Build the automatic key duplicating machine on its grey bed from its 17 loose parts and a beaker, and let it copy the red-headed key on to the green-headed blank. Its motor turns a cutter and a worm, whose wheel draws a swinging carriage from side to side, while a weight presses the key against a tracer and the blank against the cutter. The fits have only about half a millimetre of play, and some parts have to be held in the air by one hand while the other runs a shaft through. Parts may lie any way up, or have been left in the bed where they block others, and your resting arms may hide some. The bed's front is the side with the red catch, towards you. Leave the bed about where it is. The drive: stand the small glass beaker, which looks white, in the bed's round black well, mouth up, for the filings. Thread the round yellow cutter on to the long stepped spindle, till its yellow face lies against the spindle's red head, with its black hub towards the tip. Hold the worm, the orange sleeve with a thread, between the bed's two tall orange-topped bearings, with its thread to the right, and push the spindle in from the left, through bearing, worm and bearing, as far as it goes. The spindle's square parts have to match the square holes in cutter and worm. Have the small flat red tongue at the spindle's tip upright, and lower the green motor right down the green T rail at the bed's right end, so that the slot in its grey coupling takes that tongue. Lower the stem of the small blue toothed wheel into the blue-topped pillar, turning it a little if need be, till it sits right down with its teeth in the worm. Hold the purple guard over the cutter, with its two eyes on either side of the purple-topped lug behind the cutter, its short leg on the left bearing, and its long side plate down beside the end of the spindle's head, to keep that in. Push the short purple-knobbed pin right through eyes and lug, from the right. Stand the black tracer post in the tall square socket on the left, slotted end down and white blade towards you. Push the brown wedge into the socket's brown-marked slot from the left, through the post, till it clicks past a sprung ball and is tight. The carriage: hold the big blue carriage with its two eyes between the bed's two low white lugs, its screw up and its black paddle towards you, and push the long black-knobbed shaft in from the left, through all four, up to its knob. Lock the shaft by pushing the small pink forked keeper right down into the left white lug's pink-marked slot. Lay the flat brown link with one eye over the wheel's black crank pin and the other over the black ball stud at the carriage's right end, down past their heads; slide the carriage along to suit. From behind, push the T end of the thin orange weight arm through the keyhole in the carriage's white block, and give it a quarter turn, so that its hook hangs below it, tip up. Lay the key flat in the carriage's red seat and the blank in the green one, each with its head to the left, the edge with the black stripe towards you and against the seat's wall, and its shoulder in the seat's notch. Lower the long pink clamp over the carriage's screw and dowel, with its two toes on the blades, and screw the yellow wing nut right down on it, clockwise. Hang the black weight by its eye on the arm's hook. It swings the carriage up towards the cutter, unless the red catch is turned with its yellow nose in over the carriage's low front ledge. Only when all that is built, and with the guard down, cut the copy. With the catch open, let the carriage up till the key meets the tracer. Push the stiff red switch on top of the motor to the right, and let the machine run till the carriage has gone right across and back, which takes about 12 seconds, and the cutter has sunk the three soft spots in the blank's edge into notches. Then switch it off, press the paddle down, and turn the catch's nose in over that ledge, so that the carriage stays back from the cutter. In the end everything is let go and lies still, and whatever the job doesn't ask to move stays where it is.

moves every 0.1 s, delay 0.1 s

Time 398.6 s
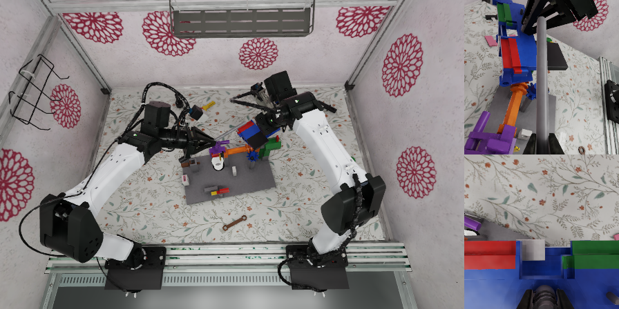C564 R523669359477588541583496556017 L485666341590542514531465412010

R494481466502507504490
R497483473502506504490
R494483467501506505490
R495486464501507505490
R498487470502507504490
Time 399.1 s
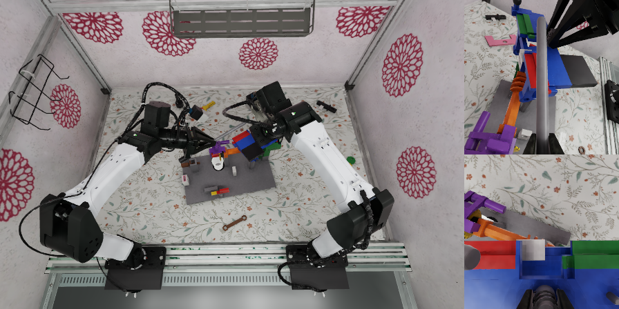C564 R520667348479590539585498552017 L485666341590542514531465412010

R496485466502507505490
R496484465502508505490
R498487465502509505490
R497488460502509505490
R499490459502510506490
